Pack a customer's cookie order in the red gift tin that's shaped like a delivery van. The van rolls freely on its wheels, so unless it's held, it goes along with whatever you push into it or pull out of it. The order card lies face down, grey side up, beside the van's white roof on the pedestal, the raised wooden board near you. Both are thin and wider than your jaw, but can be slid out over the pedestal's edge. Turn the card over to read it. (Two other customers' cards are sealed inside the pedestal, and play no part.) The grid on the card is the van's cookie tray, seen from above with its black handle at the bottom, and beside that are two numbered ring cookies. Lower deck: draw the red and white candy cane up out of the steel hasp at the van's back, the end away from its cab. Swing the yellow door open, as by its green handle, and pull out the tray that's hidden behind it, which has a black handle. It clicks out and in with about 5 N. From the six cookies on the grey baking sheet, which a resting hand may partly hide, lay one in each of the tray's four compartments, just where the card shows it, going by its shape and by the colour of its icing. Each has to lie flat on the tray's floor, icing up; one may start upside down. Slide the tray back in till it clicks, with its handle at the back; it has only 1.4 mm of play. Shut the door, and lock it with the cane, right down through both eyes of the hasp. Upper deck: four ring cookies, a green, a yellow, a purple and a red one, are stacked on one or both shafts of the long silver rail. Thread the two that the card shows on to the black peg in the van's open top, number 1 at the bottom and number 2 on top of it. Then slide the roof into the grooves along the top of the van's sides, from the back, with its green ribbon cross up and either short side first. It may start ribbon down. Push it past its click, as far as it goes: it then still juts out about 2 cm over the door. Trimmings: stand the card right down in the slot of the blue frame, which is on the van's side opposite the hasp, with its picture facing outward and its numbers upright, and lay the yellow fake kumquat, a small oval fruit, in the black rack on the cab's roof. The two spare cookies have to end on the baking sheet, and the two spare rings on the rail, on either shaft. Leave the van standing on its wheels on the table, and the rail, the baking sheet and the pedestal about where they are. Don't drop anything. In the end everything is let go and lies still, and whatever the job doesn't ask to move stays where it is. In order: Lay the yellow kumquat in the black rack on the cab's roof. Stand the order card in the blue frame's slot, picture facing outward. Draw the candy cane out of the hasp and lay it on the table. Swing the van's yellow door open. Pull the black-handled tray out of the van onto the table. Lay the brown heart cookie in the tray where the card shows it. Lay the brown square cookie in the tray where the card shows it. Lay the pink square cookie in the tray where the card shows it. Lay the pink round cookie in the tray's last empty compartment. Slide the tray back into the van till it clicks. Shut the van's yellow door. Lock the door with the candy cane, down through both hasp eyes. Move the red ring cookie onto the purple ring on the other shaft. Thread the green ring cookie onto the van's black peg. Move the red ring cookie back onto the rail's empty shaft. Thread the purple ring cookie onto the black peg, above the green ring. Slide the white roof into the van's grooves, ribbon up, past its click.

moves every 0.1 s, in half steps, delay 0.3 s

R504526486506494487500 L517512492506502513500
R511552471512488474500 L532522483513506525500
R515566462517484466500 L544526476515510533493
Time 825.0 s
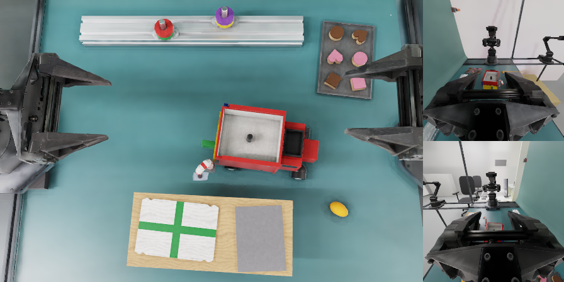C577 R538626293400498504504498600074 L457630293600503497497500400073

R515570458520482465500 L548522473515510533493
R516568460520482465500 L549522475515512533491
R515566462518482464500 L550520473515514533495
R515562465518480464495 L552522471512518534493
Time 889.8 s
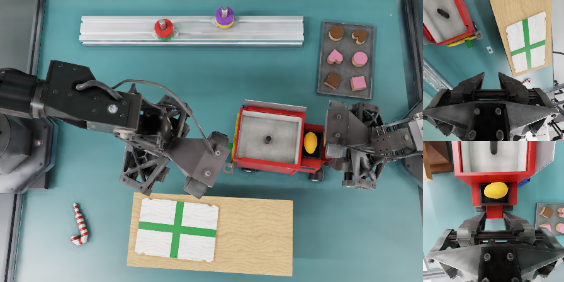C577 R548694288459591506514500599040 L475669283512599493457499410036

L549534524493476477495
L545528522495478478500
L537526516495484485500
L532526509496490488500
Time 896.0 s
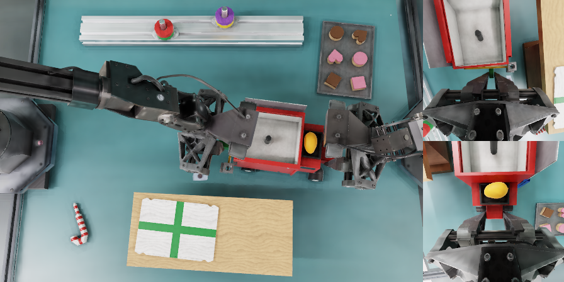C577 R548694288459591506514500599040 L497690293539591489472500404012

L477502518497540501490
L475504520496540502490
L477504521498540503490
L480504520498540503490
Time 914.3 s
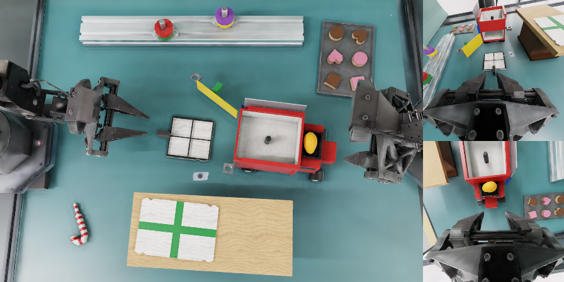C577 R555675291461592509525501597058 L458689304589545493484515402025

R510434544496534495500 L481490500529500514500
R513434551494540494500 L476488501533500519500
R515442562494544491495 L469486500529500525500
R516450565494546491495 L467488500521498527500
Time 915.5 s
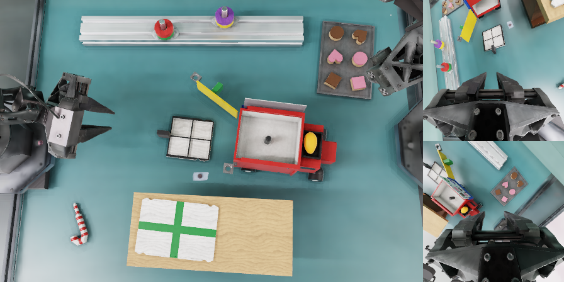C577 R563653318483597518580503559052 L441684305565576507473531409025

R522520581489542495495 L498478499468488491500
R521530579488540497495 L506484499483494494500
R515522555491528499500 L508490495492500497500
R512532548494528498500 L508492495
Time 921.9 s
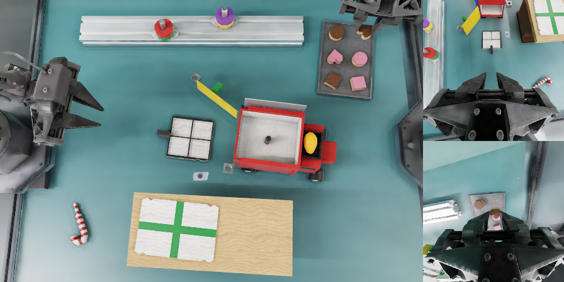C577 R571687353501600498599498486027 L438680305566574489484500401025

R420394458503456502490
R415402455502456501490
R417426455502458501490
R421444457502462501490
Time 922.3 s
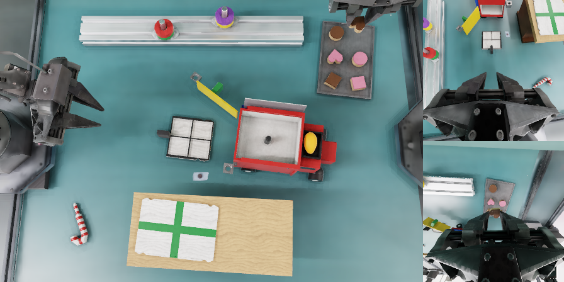C577 R559669346502600498599498511027 L438680305566574489484500401025

R431462463501468498490
R431472463499470497490
R428478461501470498490
R426482460500470500490
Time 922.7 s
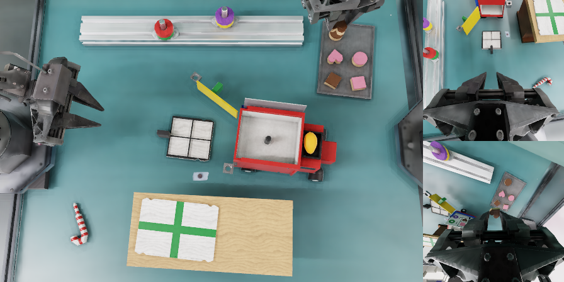C577 R548660339503600498595498532027 L438680305566574489484500401025

R424486459500470500490
R423488458500472500490
R421490457502472501490
R442490468501480503490
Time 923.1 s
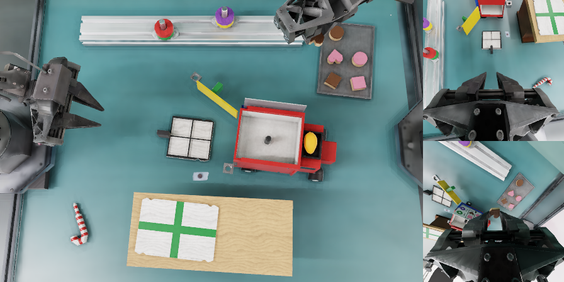C577 R535658331505600498587496550027 L438680305566574489484500401025

R444488469501480503490
R436486466501480503490
R426488460501476503490
R444490465502482504490
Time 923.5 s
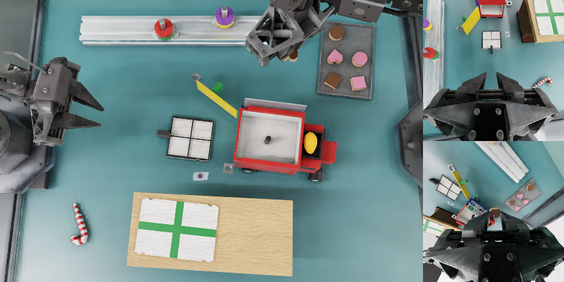C577 R525658325506600498580496560027 L438680305566574489484500401025

R444488465502482504490
R437488465501480506490
R425490462501478506490
R443488466501482506490
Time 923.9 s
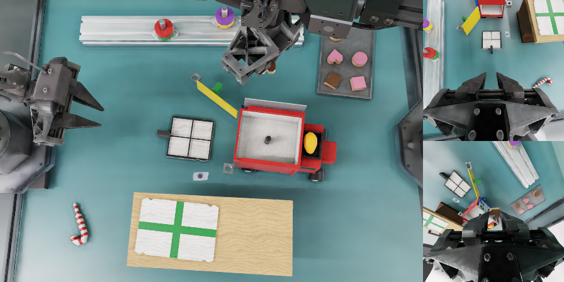C577 R515658319507600499572496569027 L438680305566574489484500401025

R446496466501482506490
R439504466501480506490
R429510459500476507490
R448502467501482506490
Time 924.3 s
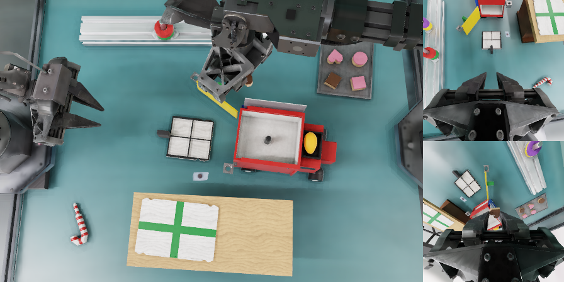C577 R504659313506600500563496577027 L438680305566574489484500401025

R451508469501480506490
R447518468501478506490
R437528465500474507490
R454516471500480507490
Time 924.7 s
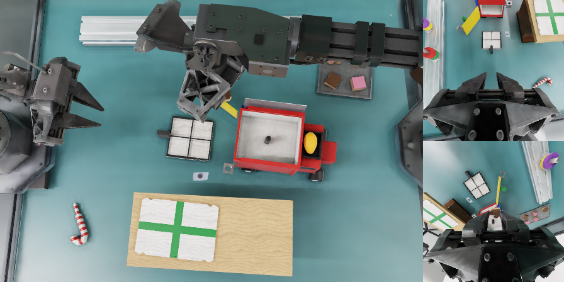C577 R496663308505600500555497584027 L438680305566574489484500401025

R458520473498480506490
R454528475498478506490
R449542472500476504490
R461522475500482507490
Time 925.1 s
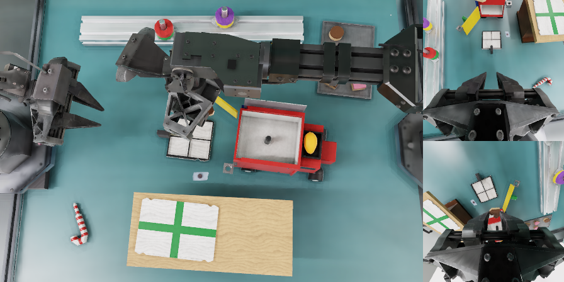C577 R487671303505600501542497591027 L438680305566574489484500401025

R461524475500480507490
R456530477500478507490
R452538474500476507490
R463524476500482507490
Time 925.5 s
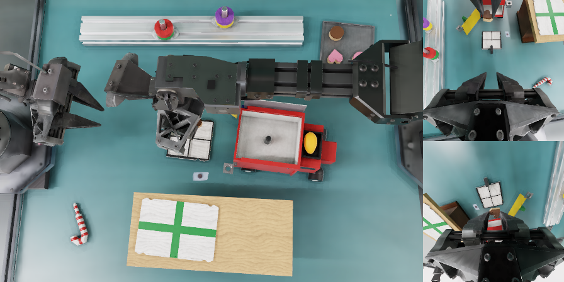C577 R481680299505600501531498595027 L438680305566574489484500401025

R471518482499486509490
R476514489499490509490
R478512493500494507490
R483508494500496507490
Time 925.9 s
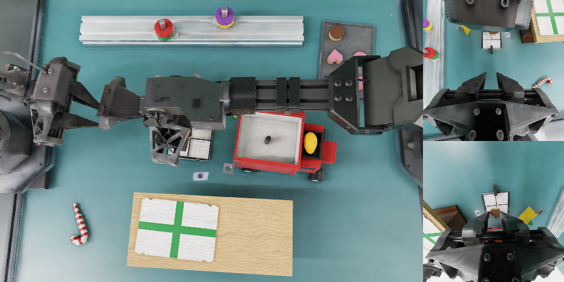C577 R476689296505600501520498598027 L438680305566574489484500401025

R484502492500494507490
R485496490500494507490
R488498492500496504490
R487494491498496506490
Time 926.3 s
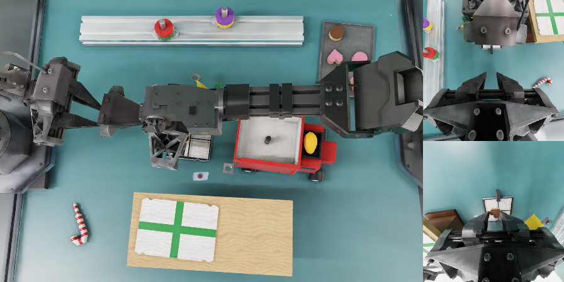C577 R474695296503600501517499599027 L438680305566574489484500401025

R485492493500496507490
R484490492500496507490
R487486494500496507490
R489480495500498507490
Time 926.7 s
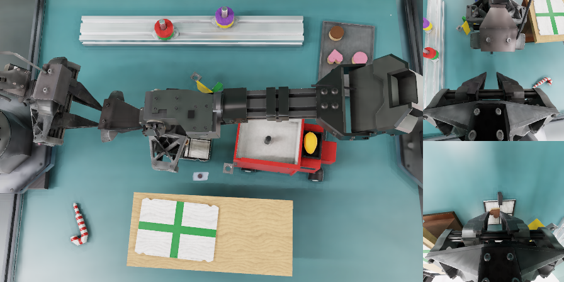C577 R474698295503600500515499599027 L438680305566574489484500401025

R489476495500498507490
R490476496
R490476496
R493478496
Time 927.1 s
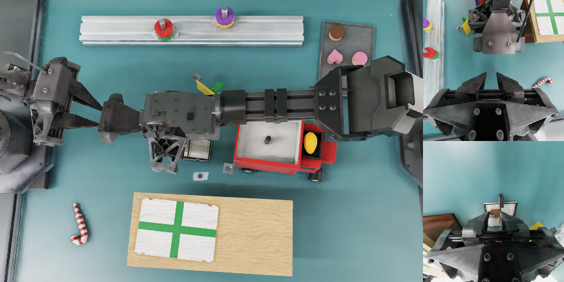C577 R473700295502600500514499599027 L438680305566574489484500401025

R493478496
R492478497
R494478498
R496480500
R496484502
R497490501
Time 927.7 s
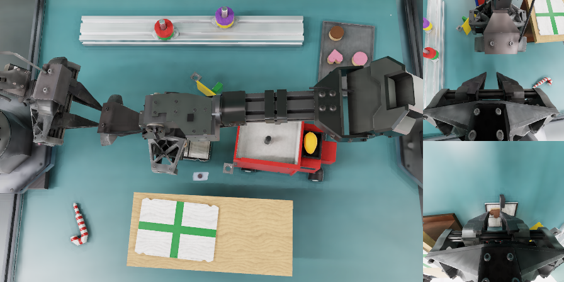C577 R472699294502600500514499599027 L438680305566574489484500401025

R498496499
hold
hold
hold
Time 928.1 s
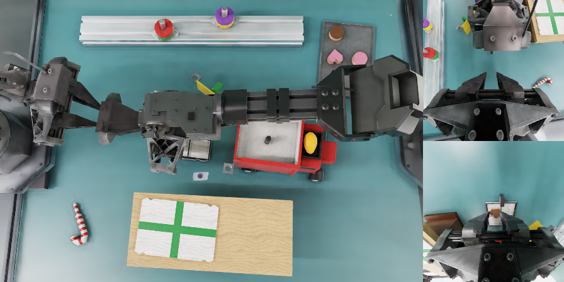C577 R472697294500600501514499599027 L438680305566574489484500401025

hold
R501506503
R502512501
R502516501
R503522502
R506526502
R507528500
R509526501
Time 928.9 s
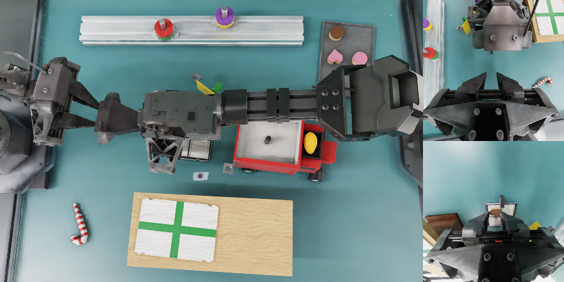C577 R471697294499600501514500599027 L438680305566574489484500401025

R509524501499500494490
R512524500500500493490
R511522502500500493490
R509522501
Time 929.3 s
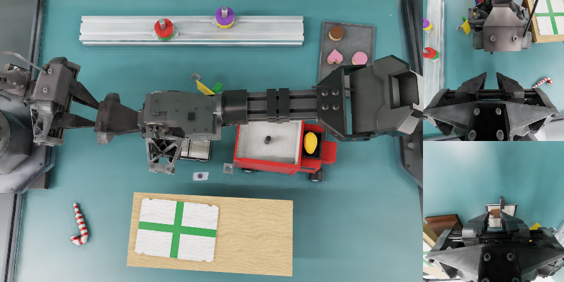C577 R471698294498600500514500599027 L438680305566574489484500401025

R508522503
R504514500
R503508499
R503504499
hold
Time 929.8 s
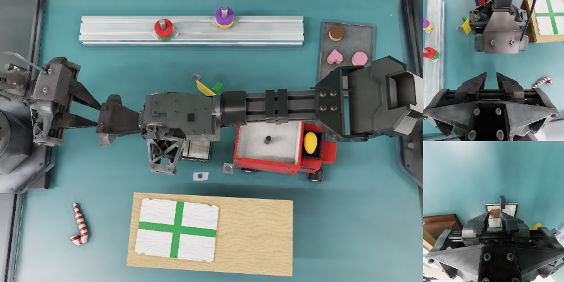C577 R472699294500600500513500599027 L438680305566574489484500401025

hold
hold
R500502500500500500514
R500500500500500500509
R500502500500500500506
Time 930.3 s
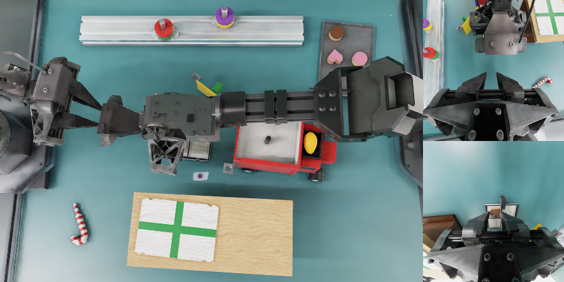C577 R472700294501600500513500599027 L438680305566574489484500401025

hold
hold
hold
hold
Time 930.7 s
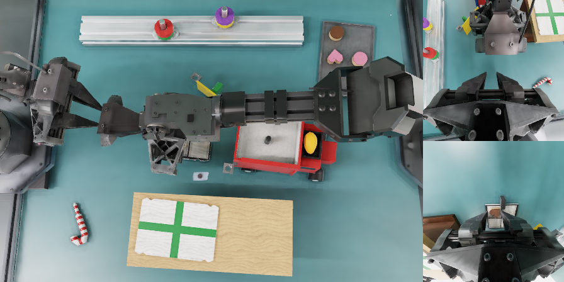C577 R472700294501600500513500599036 L438680305566574489484500401025

hold
R500472500
R502446501
R513416506502504501500
R520390513501506506500
R537368521500510507500
R554364530501514506500
R571374541501518503500
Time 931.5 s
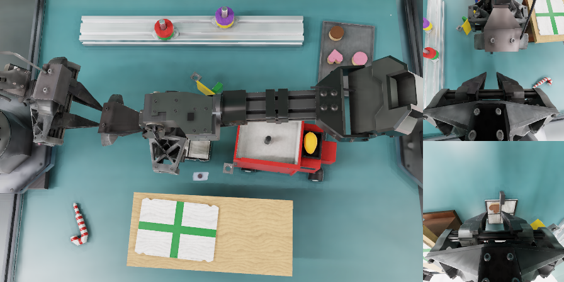C577 R475693294504600500514499599036 L438680305566574489484500401025

R581382544501518503500
R584412544501516503500
R581434540501512503500
R578452538502512501500
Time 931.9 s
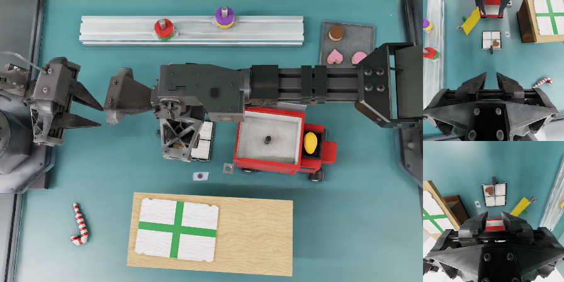C577 R484676298503600500520499598036 L438680305566574489484500401025

R550466525502508501500
R551476528502508501500
R563484531500508500500
R578484538500510500500
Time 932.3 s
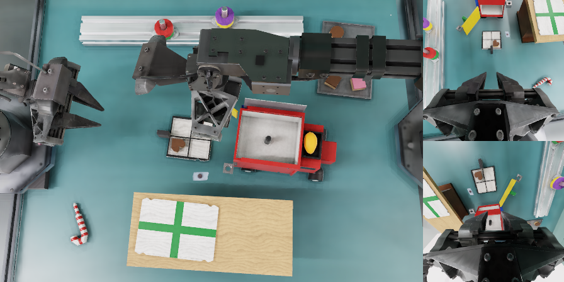C577 R498666304504600501526498597036 L438680305566574489484500401025

R554486530499508502500
R556490528501508503500
R564494529502508501500
R576494537501510503500
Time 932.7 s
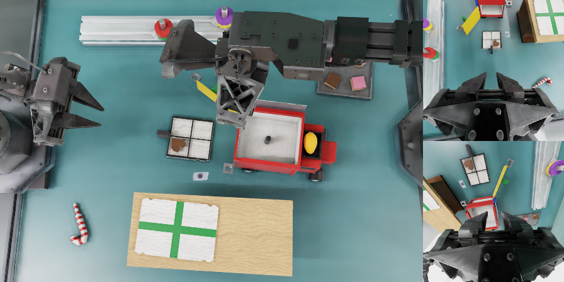C577 R509665309504600500530498595036 L438680305566574489484500401025

R554494527499508502500
R556496528501508503500
R564500529501510503500
R576500534502512504500
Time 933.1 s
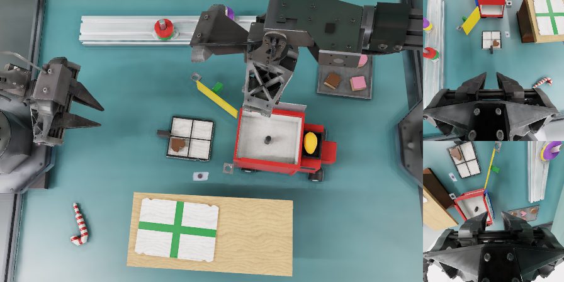C577 R519664313504600500535498594036 L438680305566574489484500401025

R556502528501510503500
R553514524501510503500
R559524526501510503500
R571532531501514503500
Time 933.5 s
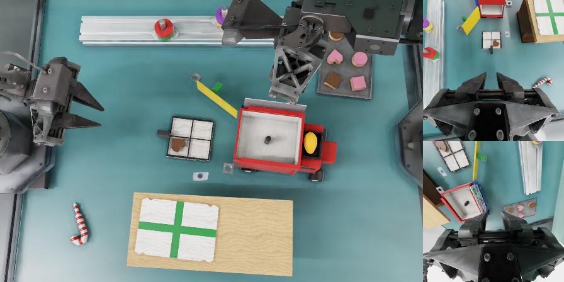C577 R529664317502600501539498592036 L438680305566574489484500401025

R549522524501510503500
R544534521499510502500
R546548520500510500500
R556560524500512500500
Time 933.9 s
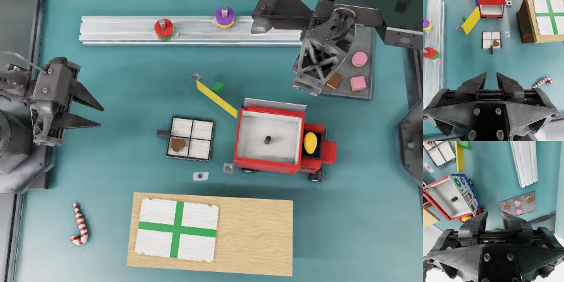C577 R540668322500600501545499589036 L438680305566574489484500401025

R539542520500508500500
R535546515498508499500
R538558515498508499500
R543566518498510499500
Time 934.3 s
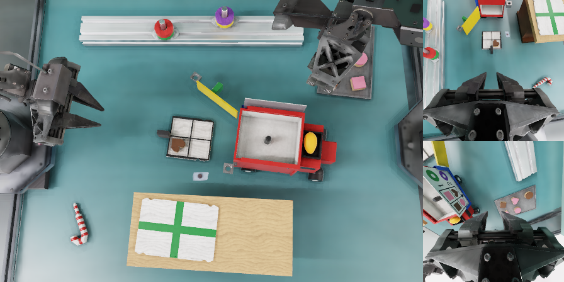C577 R547676325499600502549499587036 L438680305566574489484500401025

R534552514498508499500
R525550509498506496500
R518552505496504495500
R515550502496504495500
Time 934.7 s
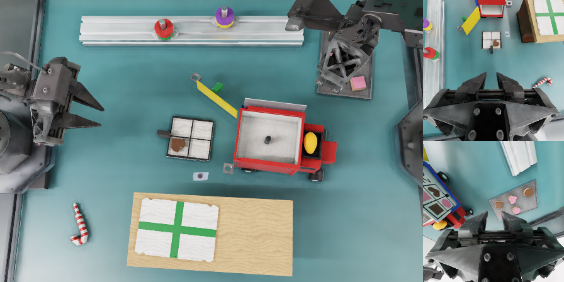C577 R553684328498600502553499585036 L438680305566574489484500401025

R515544502496504495500
R513538501496504495500
R513532501
R513530501
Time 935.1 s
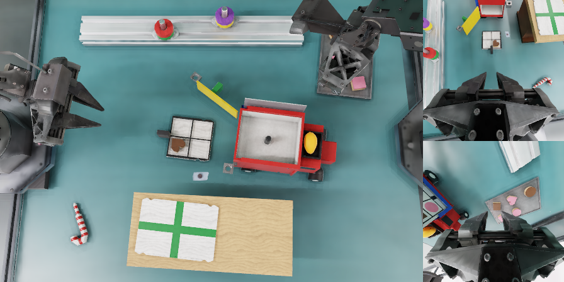C577 R555690329499600502554499584036 L438680305566574489484500401025

R512528500
R512530500
R512528500
R510522499
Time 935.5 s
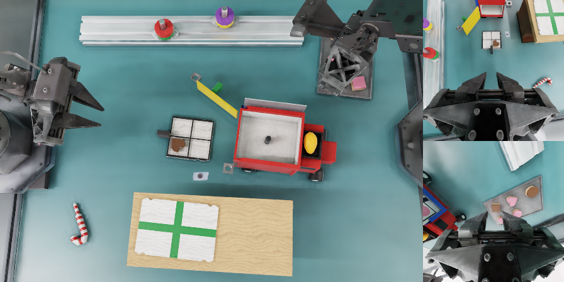C577 R556694329499600502555499584036 L438680305566574489484500401025

R511516498
R508512498
R508512498
R508512498
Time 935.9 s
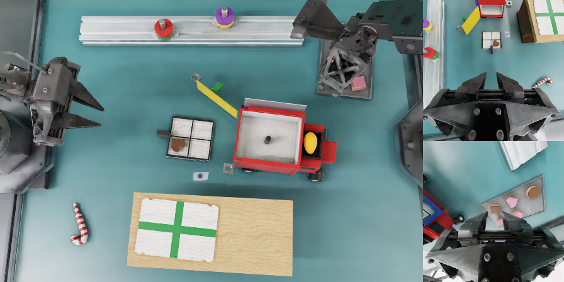C577 R556696330499600502555499584036 L438680305566574489484500401025

R507510497
R506508499
R506506499
R503504499
hold
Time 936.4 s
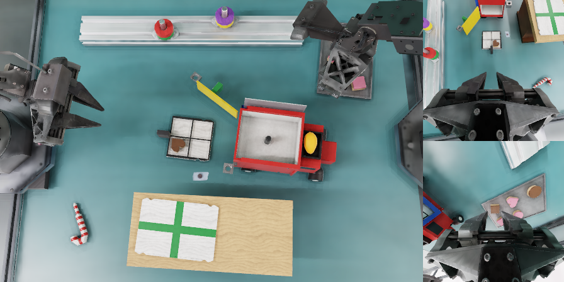C577 R557697329500600501555499584036 L438680305566574489484500401025

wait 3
R499506502
R501512503
R501514503
R501514503
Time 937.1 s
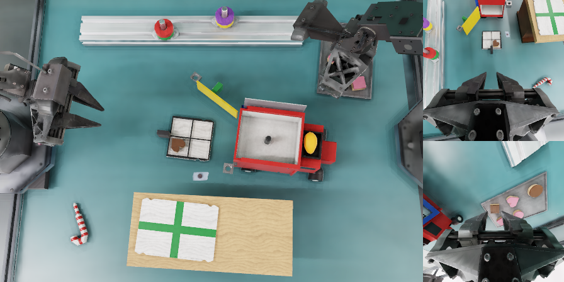C577 R557697329501600500555499583036 L438680305566574489484500401025

R499514502
R500514500
R500510500
R500504500
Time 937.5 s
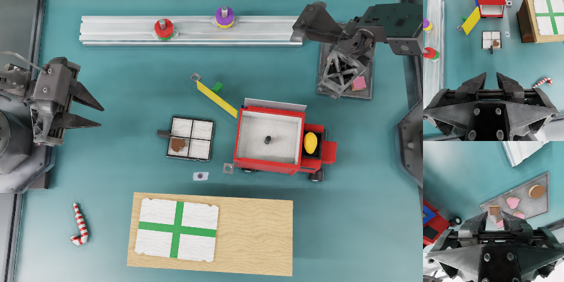C577 R557700330501600500555499583036 L438680305566574489484500401025

hold
hold
hold
R500500500500498500476
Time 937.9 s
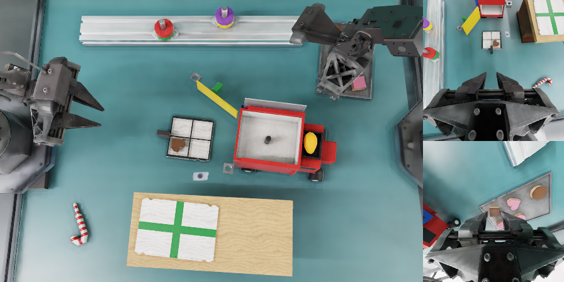C577 R557701330501600500555499583036 L438680305566574489484500401025

R500500500500498500476
R500500500500500500486
R500500500500500500488
R500500500500500500488
R500502500500500500488
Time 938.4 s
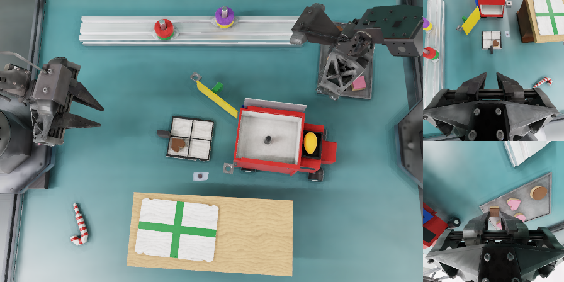C577 R557701330501600500555499584025 L438680305566574489484500401025

R500474500
R500446500
R489414498501498503490
R474396500504496505490
R460378496505492508490
R452368490505488508490
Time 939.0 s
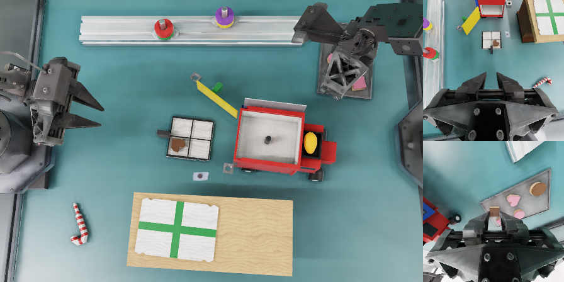C577 R558697329503600499555499584025 L438680305566574489484500401025

R448362486504488505490
R446360484504488505490
R435366480503486502490
R428372475502484501490
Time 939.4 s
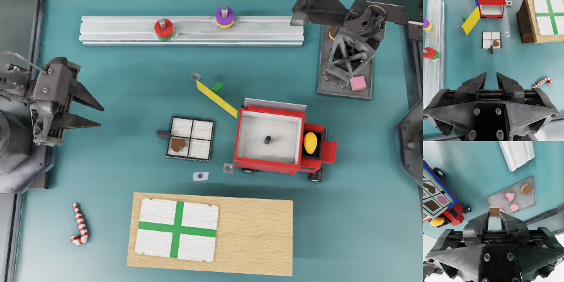C577 R553676328501600500551500586025 L438680305566574489484500401025

R408392465500482500490
R396410462499480497490
R397438461501482498490
R405458463502484501490
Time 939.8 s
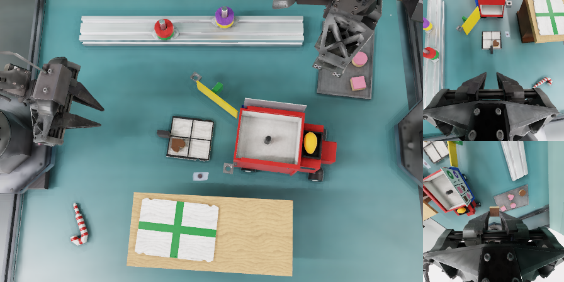C577 R543658325502600500544499590025 L438680305566574489484500401025

R412470467501488503490
R440478479502492504490
R440486476502492504490
R430494472502492504490
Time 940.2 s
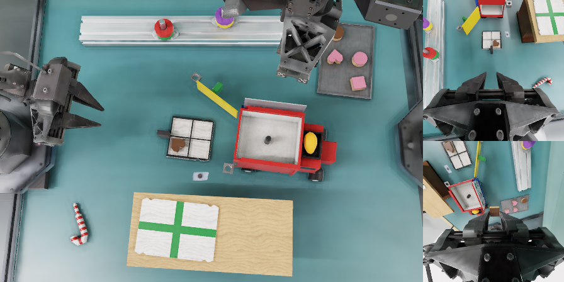C577 R525649318505600500534499594025 L438680305566574489484500401025

R417496466501490506490
R441494474501492506490
R444504476501494506490
R437514476501494506490
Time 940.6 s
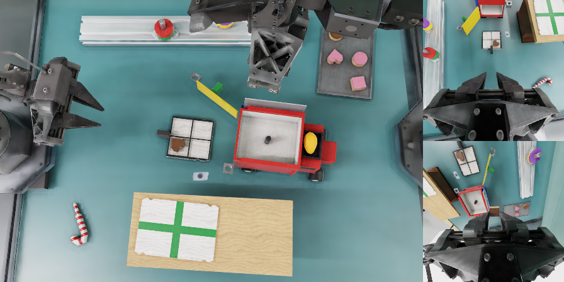C577 R515650314505600500529499596025 L438680305566574489484500401025

R427522470501492506490
R445510475502492508490
R453520477502492508490
R452532479500494507490
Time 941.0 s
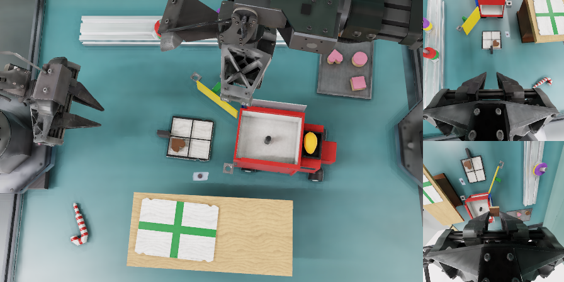C577 R505655311505600500526499597025 L438680305566574489484500401026

R447546478501492506490
R460524481501494506490
R465528480500492507490
R465538485500492507490
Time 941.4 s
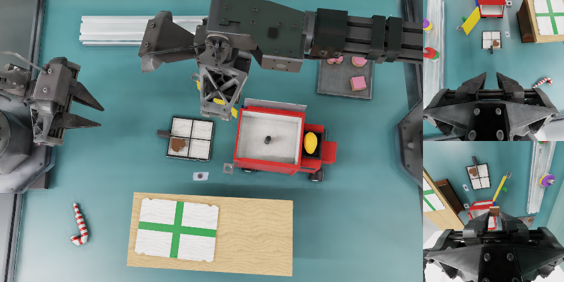C577 R498664309505600500523499597025 L438680305566574489484500401026

R463554484500492507490
R474538486501494506490
R477540483500494504490
R475548484500492504490
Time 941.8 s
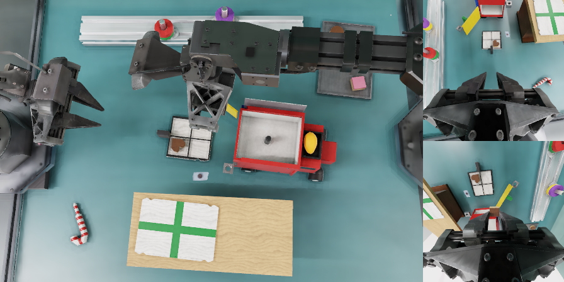C577 R493672307504600500520499598025 L438680305566574489484500401026

R473558483500492504490
R477540483500492504490
R484532485501494506490
R487526487500496504490
